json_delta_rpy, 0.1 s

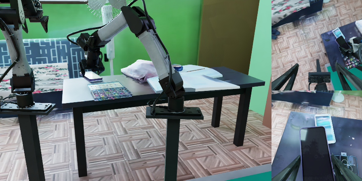R 331 113 64, 55 26 -79, 47 -88 4, 76. L 273 355 296, 45 -2 -89, 1 -100 3, 92. Camera -906 -213 393, 95 7 -32, 7 -100 0

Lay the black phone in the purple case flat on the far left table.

{"right": {"position": {"x": 4.8, "y": 15.5, "z": -0.3}, "rotation": {"roll": 0.2, "pitch": -0.2, "yaw": 1.4}, "grip": 0.66}}
